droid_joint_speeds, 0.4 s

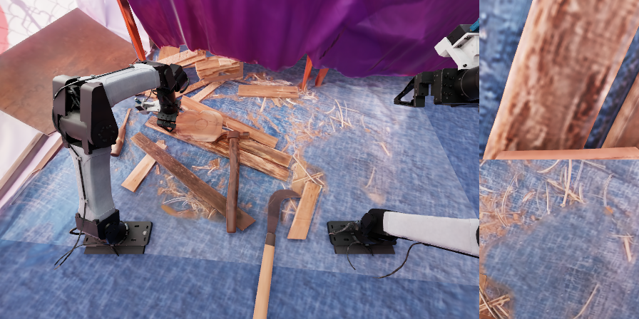R joints -12 76 98 -84 -6 -11, 275 -427 307, 47 1 -88, 0 -100 -1, 95. L joints -19 133 109 -68 -14 -107, 430 287 27, 4 25 -97, 100 -4 3, 78. Camera -34 1 616, 44 0 -90, 0 -100 0

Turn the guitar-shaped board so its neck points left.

[0.00, 0.00, 0.00, 0.00, 0.00, 0.00, 0.00, -0.02, 0.01, 0.02, -0.02, -0.01, -0.03, 0.00]
